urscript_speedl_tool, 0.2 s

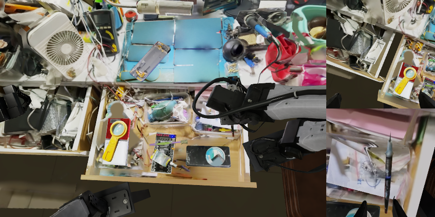R 140 702 209, -2 97 24, 100 1 6, 28. L -413 400 160, -14 88 45, 96 1 28, 92. Camera 702, -12 94 32, 99 13 0

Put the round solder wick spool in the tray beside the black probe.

speedl(in_tool([-0.084, -0.030, -0.039, -0.05, -0.03, 0.06]), a=5) # right
rq_move(162) # right
speedl(in_tool([0.000, 0.000, 0.000, 0.00, 0.00, 0.00]), a=5) # left
rq_move(0) # left
